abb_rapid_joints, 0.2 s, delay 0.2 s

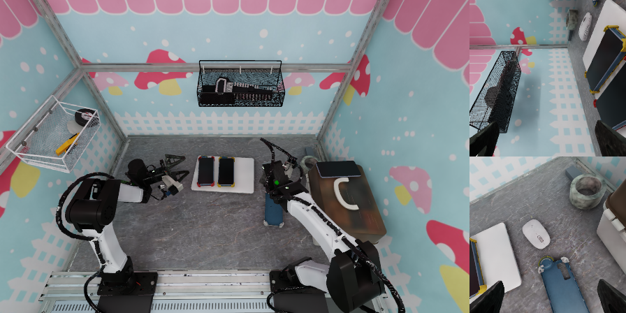R joints 21 72 52 -32 29 41, 336 -263 184, 68 -25 -68, -45 -88 -12, 97. L joints -3 110 45 65 63 90, 413 135 174, 41 -91 -1, -2 1 -100, 100. Camera -115 -71 896, 63 -1 -78, -1 -100 1
T_ROB_R: MoveAbsJ [21.3,71.6,52.2,-31.5,29.0,41.0], vmax, fine, tool0;
T_ROB_R: g_MoveTo 96.8;
T_ROB_L: MoveAbsJ [-3.0,110.4,45.2,64.6,63.0,90.4], vmax, fine, tool0;
T_ROB_L: g_MoveTo 99.5;

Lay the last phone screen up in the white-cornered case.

T_ROB_R: MoveAbsJ [11.9,92.3,92.6,-77.4,39.7,71.3], vmax, fine, tool0;
T_ROB_R: g_MoveTo 89.8;
T_ROB_L: g_MoveTo 99.8;
